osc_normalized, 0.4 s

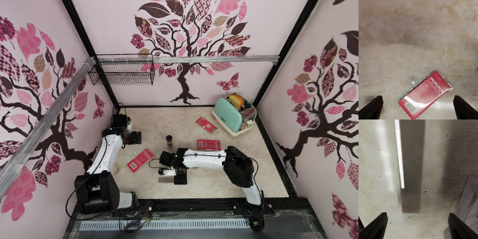R 155 57 43, 2 0 -100, 100 -1 2, 78. L 327 338 165, 45 3 -89, 8 -100 1, 92. Camera -129 64 881, 64 -1 -76, -2 -100 -1

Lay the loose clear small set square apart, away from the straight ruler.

[0.327, -0.033, -0.014, -0.004, 0.005, 0.003, -0.73, 0.000, 0.000, 0.000, 0.000, 0.000, 0.000, -1.00]
